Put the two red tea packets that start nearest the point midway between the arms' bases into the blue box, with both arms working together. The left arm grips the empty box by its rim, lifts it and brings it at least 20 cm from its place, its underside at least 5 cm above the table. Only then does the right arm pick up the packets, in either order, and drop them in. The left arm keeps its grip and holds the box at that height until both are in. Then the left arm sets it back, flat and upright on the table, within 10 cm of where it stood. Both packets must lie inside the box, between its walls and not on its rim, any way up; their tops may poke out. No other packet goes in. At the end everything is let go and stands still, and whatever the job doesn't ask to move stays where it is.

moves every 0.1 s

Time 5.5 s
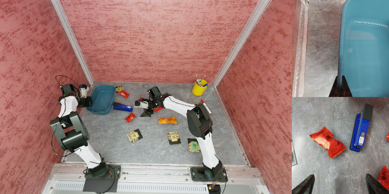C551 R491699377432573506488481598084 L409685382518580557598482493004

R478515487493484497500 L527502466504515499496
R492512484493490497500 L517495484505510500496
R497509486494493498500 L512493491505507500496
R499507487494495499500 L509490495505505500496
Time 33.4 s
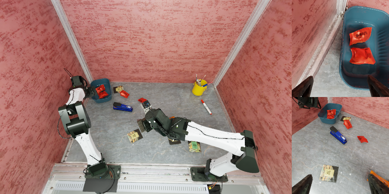C551 R501656341453558567581499558092 L395690407485580558591489540091

L506490495
L506489495
L506489496
L504488497
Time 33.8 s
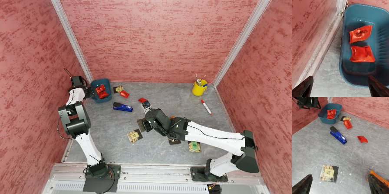C551 R501656341453558567581499558092 L396689406485581557591489540091

L502490499
L501495499
hold
L500502500
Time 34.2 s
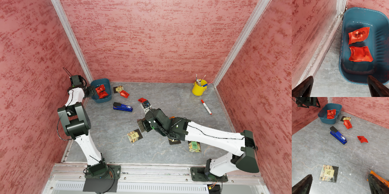C551 R501656341453558567581499558092 L396687405485580558591489540091

hold
hold
hold
hold
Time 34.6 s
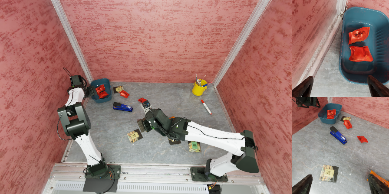C551 R501656341453558567581499558092 L396687405485580557591489540091

hold
hold
hold
hold
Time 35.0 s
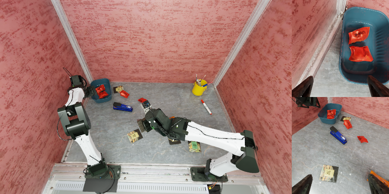C551 R501656341453558567581499558092 L396687405485580557591489540091

hold
hold
hold
hold
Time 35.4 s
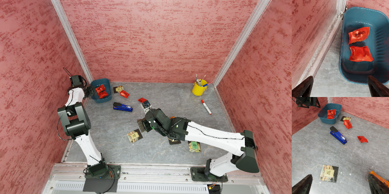C551 R501656341453558567581499558092 L396687405485580557591489540091

done
